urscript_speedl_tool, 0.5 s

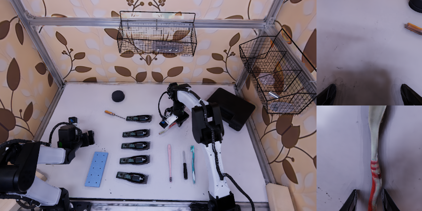R 103 848 578, 2 100 -3, -62 4 78, 33. L -384 834 492, -6 64 76, 99 -7 14, 93. Camera 862, 0 77 64, 100 0 0

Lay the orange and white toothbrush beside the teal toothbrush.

speedl(in_tool([0.000, 0.000, 0.001, 0.01, 0.00, 0.00]), a=5) # right
rq_move(195) # right
speedl(in_tool([0.000, 0.000, 0.000, 0.00, 0.00, 0.00]), a=5) # left
rq_move(0) # left
